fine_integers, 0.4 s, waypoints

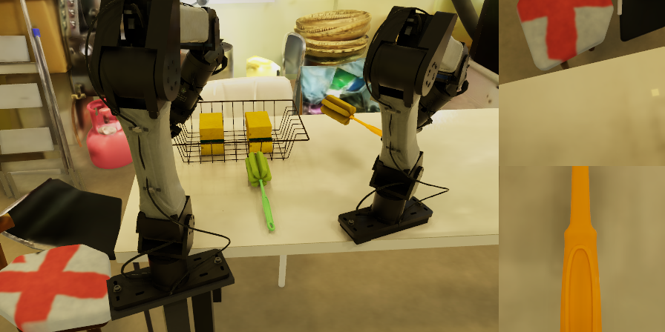R 164 -347 105, 52 14 -85, 28 -96 2, 18. L 248 179 177, 26 46 -85, 87 -50 -1, 77. Camera -505 286 557, 79 -32 -53, -37 -93 0
16353,-34729,10514,-29265,-4279,-8490,1828,24807,17899,17730,-24098,-13922,-6740,7724

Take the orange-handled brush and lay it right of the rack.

16159,-37885,6014,-29392,-2347,-8708,0,24882,18084,17730,-23998,-13782,-6750,7850
